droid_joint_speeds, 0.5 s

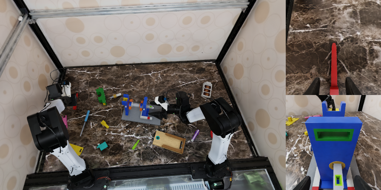R joints 21 111 40 46 -54 -21, 336 -35 79, 23 94 -26, 97 -24 0, 62. L joints 20 109 65 -9 13 16, 450 438 54, 63 1 -78, 1 -100 0, 39. Camera -113 46 927, 54 -4 -84, -7 -100 0

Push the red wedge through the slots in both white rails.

[0.00, 0.00, 0.00, 0.00, 0.00, 0.00, 0.34, -0.01, 0.01, 0.01, 0.01, 0.00, -0.01, 0.57]
